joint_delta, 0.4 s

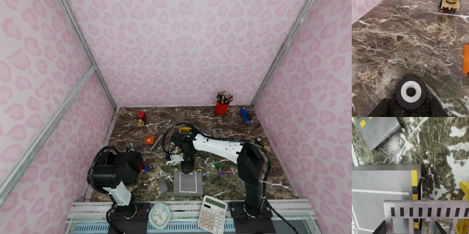R joints 54 113 92 -71 -12 -31, 186 14 94, -19 10 -98, 98 -9 -20, 57. L joints -2 96 7 56 -19 -12, 311 344 13, 80 30 -52, 34 -94 -1, 53. Camera -122 59 876, 65 1 -76, -1 -100 -2

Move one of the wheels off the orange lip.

R500500500500500500487 L467359532343551537501
